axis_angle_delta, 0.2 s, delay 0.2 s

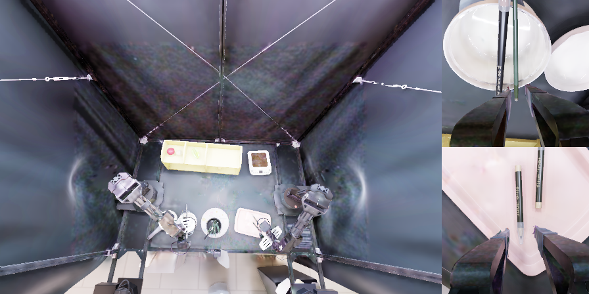R -199 -267 46, 35 28 -89, 62 -78 0, 22. L -152 210 104, 24 6 -97, -26 96 0, 14. Camera -216 3 1248, 44 -1 -90, 2 -100 2

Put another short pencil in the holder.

right position: 0.0 0.0 0.0; rotation: -0.33 -0.21 -0.92 0.1; gripper: 2.3
left position: -0.2 0.1 -0.7; rotation: 0.16 -0.62 -0.77 1.5; gripper: 1.2
